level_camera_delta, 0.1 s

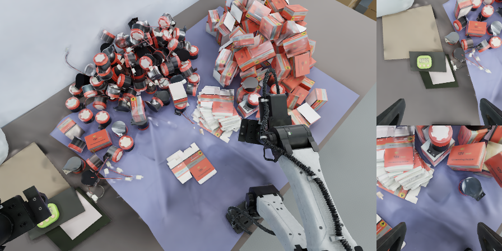R 224 647 289, 9 88 46, 98 -1 -18, 90. L -355 501 41, -26 89 38, 85 2 53, 94. Camera 800, 0 90 43, 100 0 0

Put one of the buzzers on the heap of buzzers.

R532521505510528497499
